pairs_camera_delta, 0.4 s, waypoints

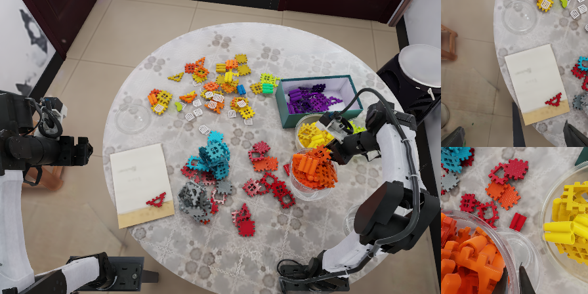R 313 21 848, -52 24 82, 66 -49 57, 9. L -368 7 672, 0 -1 100, 100 1 0, 92. Camera 927, 2 -44 -90

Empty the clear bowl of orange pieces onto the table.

R: position x=-72 y=-5 z=-27 rotation rx=+2.6 ry=-2.6 rz=-1.9 grip=-9 | L: rotation rx=+0.1 ry=+0.0 rz=+0.0
